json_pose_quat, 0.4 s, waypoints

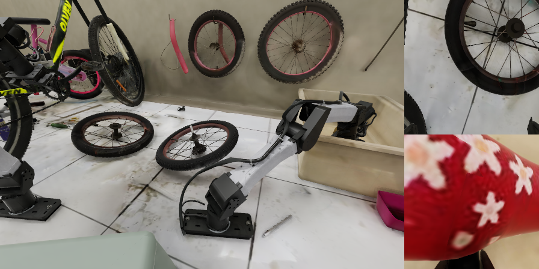R 335 -833 64, 28 -40 -88, -83 -55 -1, 23. L 274 356 327, 50 2 -87, 1 -100 -2, 92. Camera -331 -301 494, 87 9 -48, 10 -100 -1
{"right": {"position": [0.335, -0.833, 0.064], "rotation": [0.112, 0.852, -0.461, 0.222], "gripper": 0.023}, "left": {"position": [0.274, 0.356, 0.327], "rotation": [0.011, -0.966, -0.005, -0.258], "gripper": 0.092}}

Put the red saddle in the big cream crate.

{"right": {"position": [0.326, -0.838, 0.041], "rotation": [0.132, 0.851, -0.467, 0.201], "gripper": 0.000}}
